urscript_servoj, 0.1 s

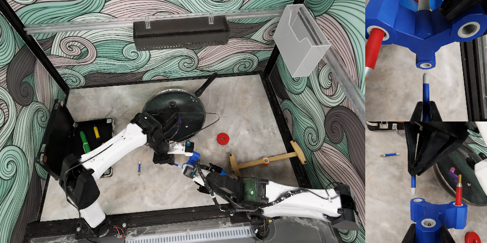R joints 74 43 30 -24 28 -9, 147 -81 181, 66 54 -52, 75 -51 42, 24. L joints -48 103 91 -74 22 49, 191 5 164, -23 -30 -92, -97 15 19, 7. Camera -116 -31 968, 52 -2 -86, -9 -100 -3
servoj([1.2866, 0.7573, 0.5287, -0.4198, 0.4833, -0.1635]) # right
rq_move(189) # right
servoj([-0.8304, 1.8058, 1.5960, -1.2871, 0.3858, 0.8466]) # left
rq_move(236) # left

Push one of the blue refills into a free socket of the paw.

servoj([1.2864, 0.7565, 0.5253, -0.4275, 0.4786, -0.1647]) # right
rq_move(255) # right
servoj([-0.8246, 1.7951, 1.6156, -1.2811, 0.4142, 0.8426]) # left
rq_move(255) # left
